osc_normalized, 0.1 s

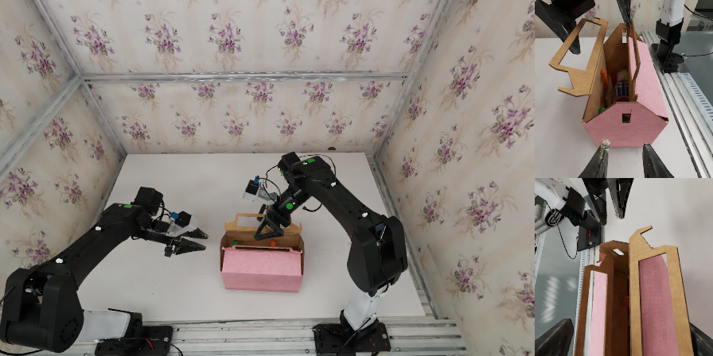R 241 -45 221, -30 70 -65, 89 -5 -46, 91. L 210 115 192, -6 -91 -40, -100 6 1, 31. Camera -141 -57 885, 65 -1 -76, -1 -100 1

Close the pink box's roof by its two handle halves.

[-0.048, 0.002, 0.005, -0.007, -0.001, 0.006, -1.00, 0.000, 0.000, 0.000, 0.000, 0.000, 0.000, 0.29]
